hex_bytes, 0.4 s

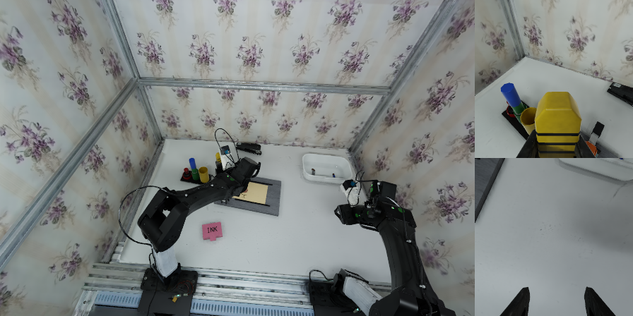R 416 722 352, -8 87 49, 98 -1 19, 50. L -61 680 555, -43 32 85, 90 3 44, 30. Camera 889, 1 76 65, 100 -1 0

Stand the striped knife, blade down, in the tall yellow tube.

80080080080080080076B8497E6856869838787C16
